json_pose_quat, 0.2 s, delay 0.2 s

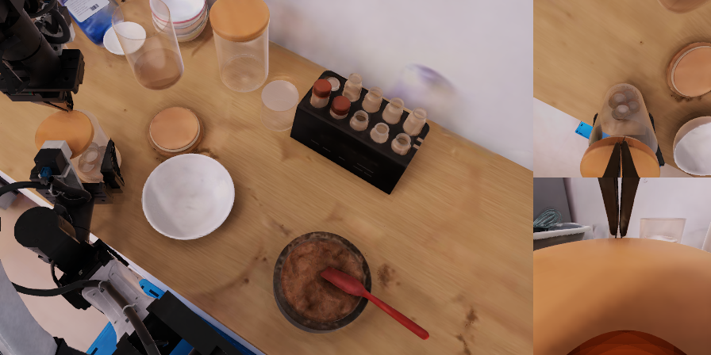R 342 367 69, 94 34 0, 34 -94 0, 82. L 371 378 153, 6 3 -100, 34 -94 -1, 0. Camera 114 -34 703, 40 14 -91, 33 -94 0
{"right": {"position": [0.342, 0.367, 0.069], "rotation": [0.123, -0.696, -0.121, -0.697], "gripper": 0.082}, "left": {"position": [0.371, 0.378, 0.153], "rotation": [0.012, -0.984, -0.175, -0.031], "gripper": 0.000}}

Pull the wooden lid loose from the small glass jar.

{"right": {"gripper": 0.041}, "left": {"position": [0.361, 0.375, 0.180], "rotation": [0.012, -0.984, -0.176, -0.038], "gripper": 0.042}}
